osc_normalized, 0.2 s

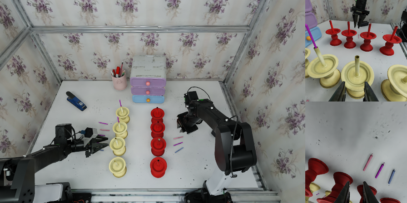R 322 -210 71, 12 26 -96, -87 -43 -22, 22. L 231 158 109, 25 -94 -25, -96 -26 1, 29. Camera -139 -54 861, 63 -1 -77, -1 -100 1

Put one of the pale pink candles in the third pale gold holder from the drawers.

[0.004, -0.027, -0.046, 0.032, 0.091, -0.083, 0.52, 0.000, 0.000, 0.000, 0.000, 0.000, 0.000, 0.36]
